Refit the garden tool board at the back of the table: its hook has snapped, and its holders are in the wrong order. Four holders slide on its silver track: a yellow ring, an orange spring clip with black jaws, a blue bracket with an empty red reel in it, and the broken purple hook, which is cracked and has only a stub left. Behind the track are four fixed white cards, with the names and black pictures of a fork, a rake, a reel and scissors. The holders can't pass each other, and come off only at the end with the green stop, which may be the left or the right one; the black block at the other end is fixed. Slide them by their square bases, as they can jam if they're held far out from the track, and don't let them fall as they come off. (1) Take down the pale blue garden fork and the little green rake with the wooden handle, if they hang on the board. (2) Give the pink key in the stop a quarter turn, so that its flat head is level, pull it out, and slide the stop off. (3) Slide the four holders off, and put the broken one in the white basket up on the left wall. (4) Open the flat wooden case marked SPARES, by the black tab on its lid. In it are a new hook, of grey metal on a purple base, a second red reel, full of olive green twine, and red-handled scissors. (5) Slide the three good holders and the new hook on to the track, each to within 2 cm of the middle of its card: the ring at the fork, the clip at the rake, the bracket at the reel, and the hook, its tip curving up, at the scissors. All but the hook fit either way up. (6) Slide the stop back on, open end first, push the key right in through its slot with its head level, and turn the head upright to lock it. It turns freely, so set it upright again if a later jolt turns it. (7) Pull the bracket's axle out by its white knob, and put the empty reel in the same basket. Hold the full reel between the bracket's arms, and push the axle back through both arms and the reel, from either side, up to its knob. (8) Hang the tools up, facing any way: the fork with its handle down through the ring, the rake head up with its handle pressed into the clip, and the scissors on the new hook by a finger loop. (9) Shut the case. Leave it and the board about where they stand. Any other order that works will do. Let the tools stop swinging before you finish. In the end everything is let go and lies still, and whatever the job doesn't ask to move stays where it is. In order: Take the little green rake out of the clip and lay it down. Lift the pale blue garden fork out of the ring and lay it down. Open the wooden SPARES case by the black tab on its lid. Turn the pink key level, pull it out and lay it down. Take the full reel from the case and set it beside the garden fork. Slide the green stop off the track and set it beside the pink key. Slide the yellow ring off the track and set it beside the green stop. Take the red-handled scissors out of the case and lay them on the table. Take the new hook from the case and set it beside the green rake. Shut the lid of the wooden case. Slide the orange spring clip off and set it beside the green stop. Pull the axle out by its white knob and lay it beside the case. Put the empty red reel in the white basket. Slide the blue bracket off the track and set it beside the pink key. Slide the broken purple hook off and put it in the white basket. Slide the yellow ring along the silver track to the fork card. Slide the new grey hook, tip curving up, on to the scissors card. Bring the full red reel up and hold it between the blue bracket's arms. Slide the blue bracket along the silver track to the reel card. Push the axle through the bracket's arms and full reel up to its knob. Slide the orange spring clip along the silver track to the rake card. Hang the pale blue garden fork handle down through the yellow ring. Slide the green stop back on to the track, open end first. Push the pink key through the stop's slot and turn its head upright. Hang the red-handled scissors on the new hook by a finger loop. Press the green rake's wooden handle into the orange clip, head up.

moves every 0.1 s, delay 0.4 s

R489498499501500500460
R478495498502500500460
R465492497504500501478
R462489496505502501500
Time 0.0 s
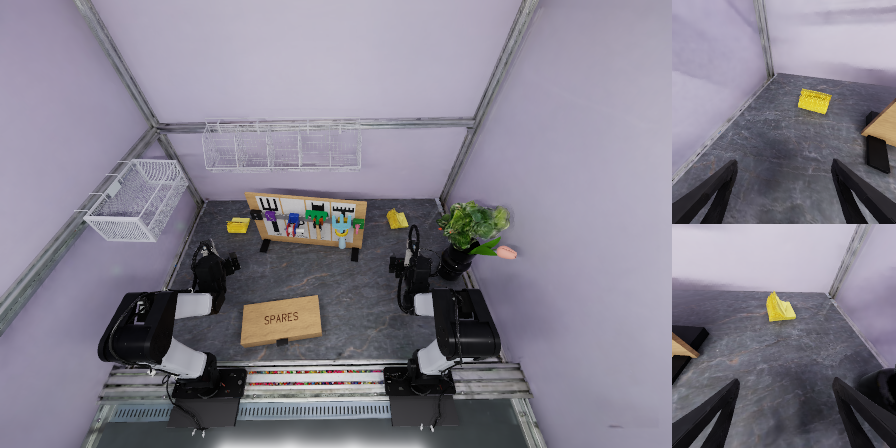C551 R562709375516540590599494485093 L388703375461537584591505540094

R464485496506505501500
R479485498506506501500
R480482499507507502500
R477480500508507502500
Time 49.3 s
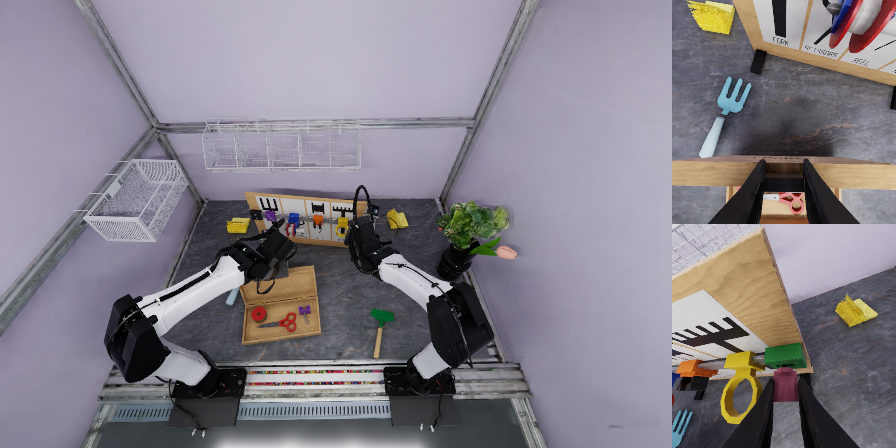C551 R513682385500553585594528482023 L448689352490586549599502517036

R500502504499501494500
R500502505499501497500
R499502501
R499502498
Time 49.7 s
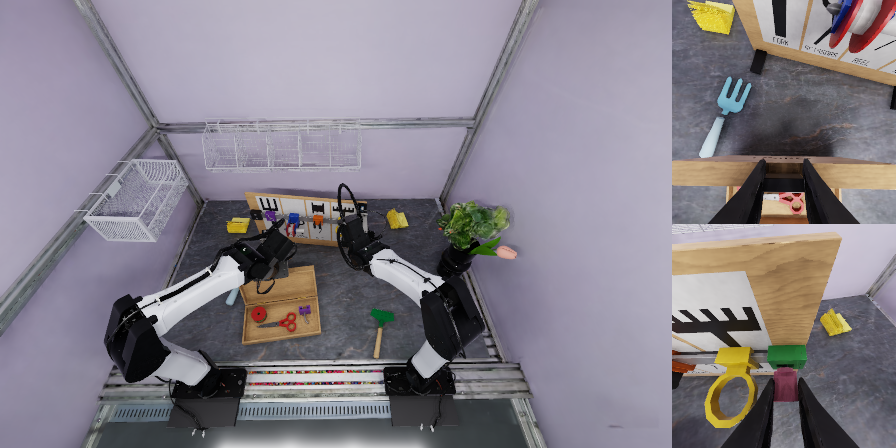C551 R514683385513554583598504482023 L448689352490586549599502517036

R498502495
R498502492
R498502489
R498503488
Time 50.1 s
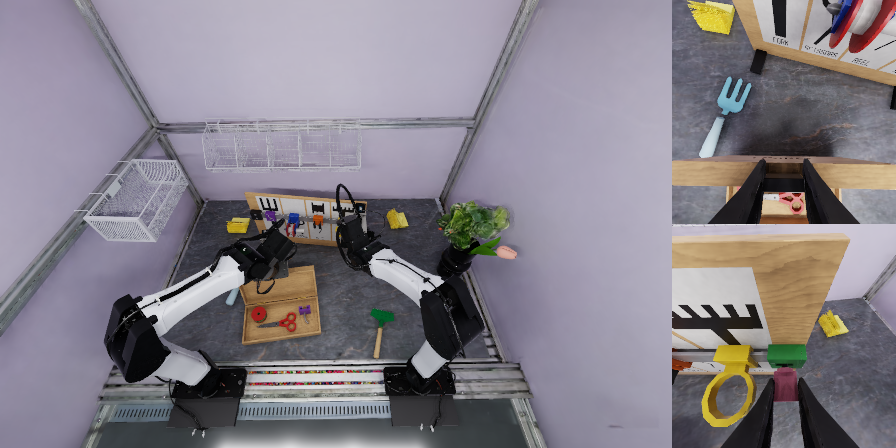C551 R515683385514554583598501482023 L448689352490586549599502517036

R498502489
R499502490
R500502491
R500502490
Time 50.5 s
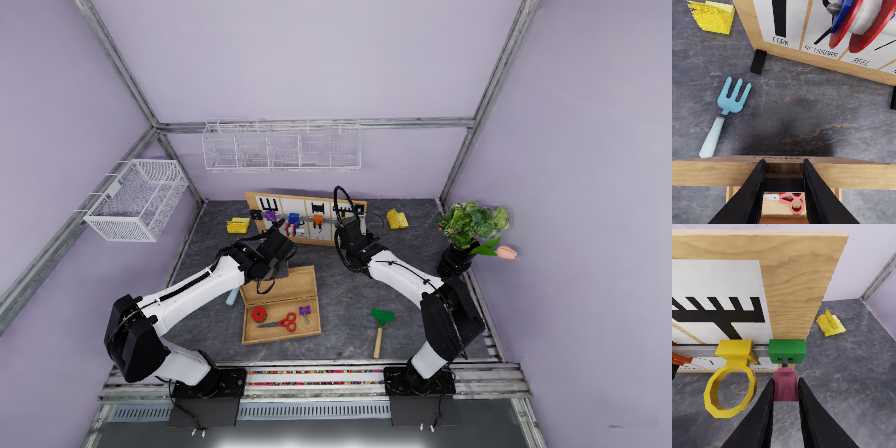C551 R514683383516553583598499482023 L448689352490586549599502517036

R500502493
R500502495
R500502498
R500501498
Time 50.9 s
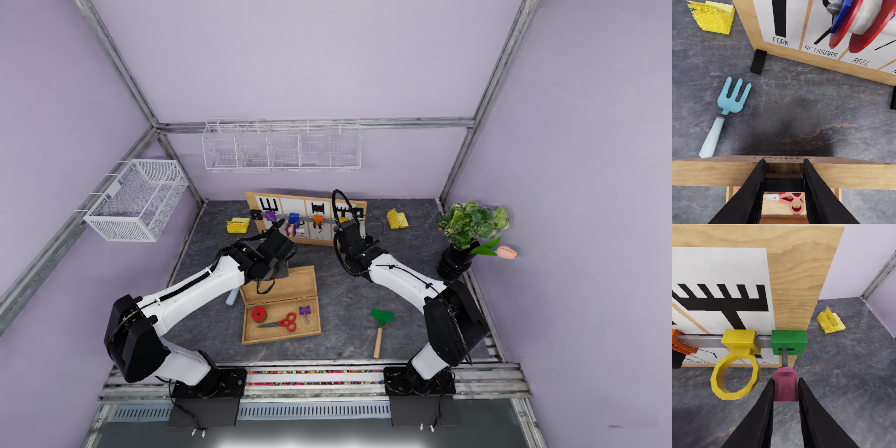C551 R514683380515553583598499483023 L448689352490586549599502517036

R501501498
R501502498
R501501498
R501501499
hold
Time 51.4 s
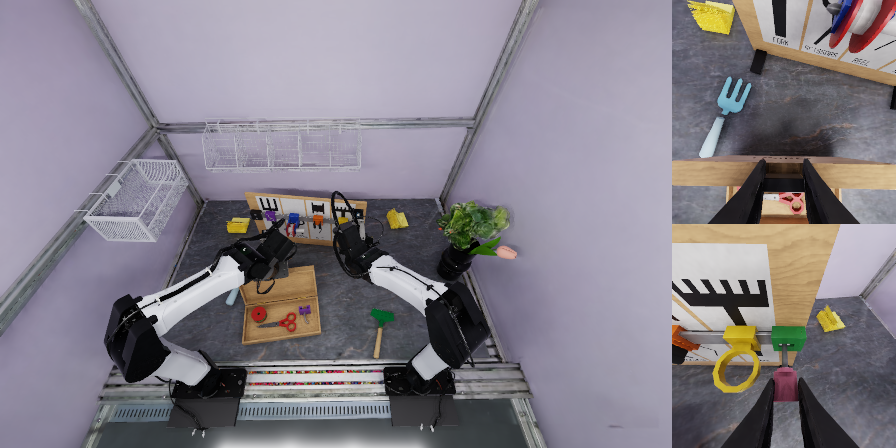C551 R514683379515553583598499483023 L448689352490586549599502517036

hold
hold
hold
hold
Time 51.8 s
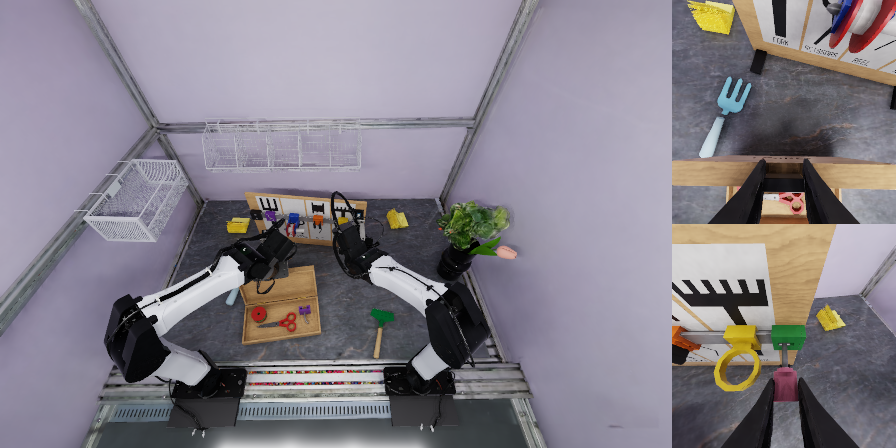C551 R513683379515554583598500482023 L448689352490586549599502517036

hold
R500502489 L499500499500500501522
R499503479 L498500499500500501522
R502516473498505500500 L495488499501499502513
R505524476498510502500 L490479496500498504500
R508523484499513503500 L490474495500498504500
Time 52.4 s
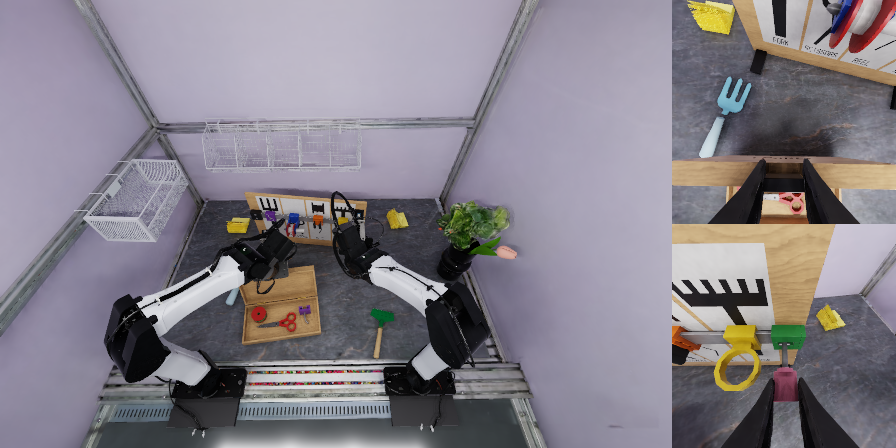C551 R513683378516554583598500481023 L448689352491587549599501516041

R512528490499516504500 L491466496502497503500
R513533495498518504500 L491460501505497502500
R514540497497518503500 L492455504508496502500
R515543502496519503500 L492462508509496502500
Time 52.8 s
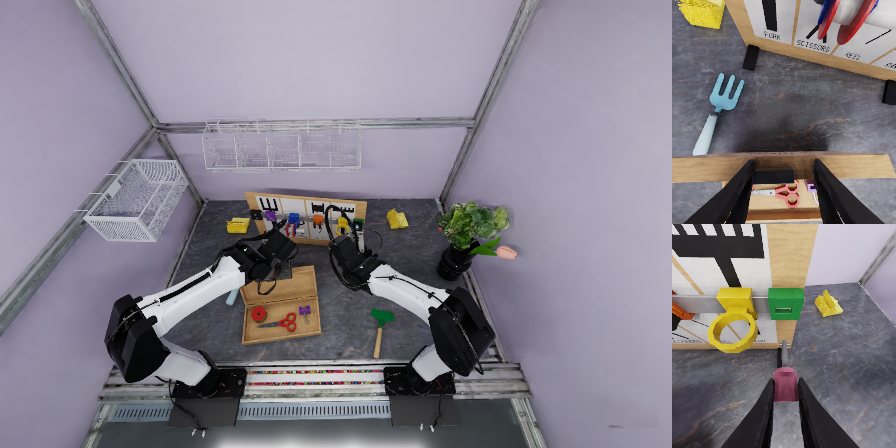C551 R513688370517557580598497481023 L450689351494588548599499514058

R516542508497519503500 L491470509509496502500
R517541513498519503500 L490477512509496502500
R514539515500516503500 L488483508510494502500
R510536517502514504500 L488489504511492501500
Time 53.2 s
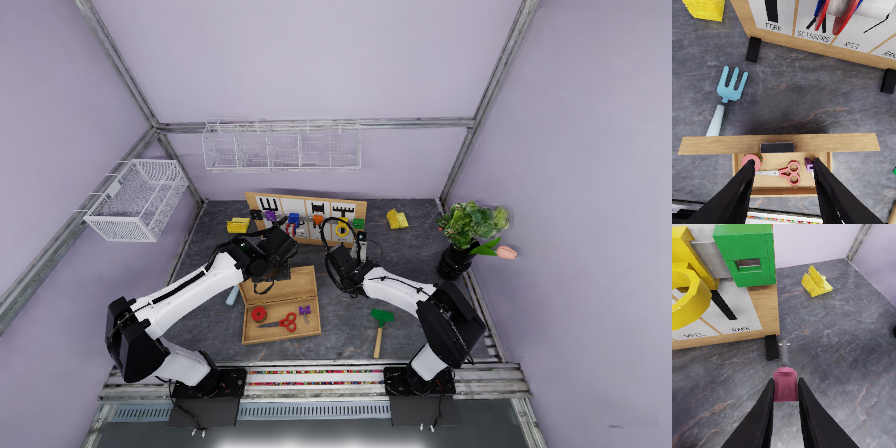C551 R516700366529562573594498465023 L450683346493590542599502513058

R503523517504509504500 L487490504511492501500
R499515515506506504500 L483496498512489501500
R497509514506504503500 L481498495513486501500
R497509512506503503500 L480503491514485501500
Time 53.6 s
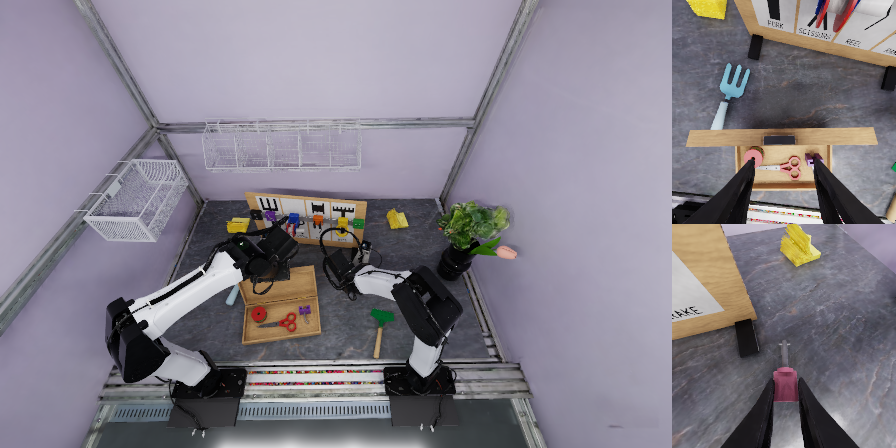C551 R521716366540568562587493451023 L450682344492591540599503514058

R499508510504502501500 L480505492514484500500
R500505508504502501500 L480506493515483500500
R501503507503502500500 L482505494515483500500
R502503506503502500500 L483506494516483500500
